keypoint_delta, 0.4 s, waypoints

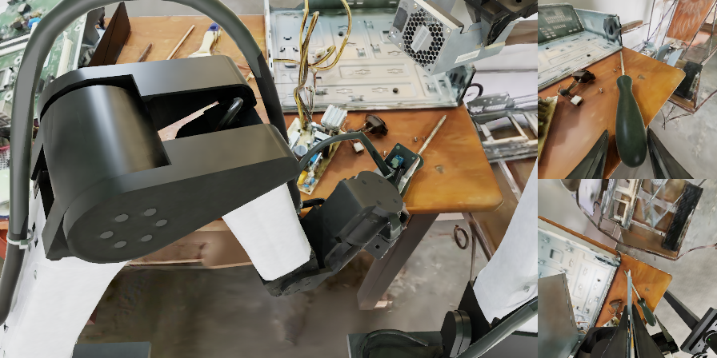R 305 359 493, 23 97 9, 44 -2 -90, 3. L 180 526 334, 60 45 67, 73 3 -68, 46. Camera 542, 2 82 57, 100 -2 0

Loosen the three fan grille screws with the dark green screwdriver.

R500500500502500496498500504 L517500498491492523473494515
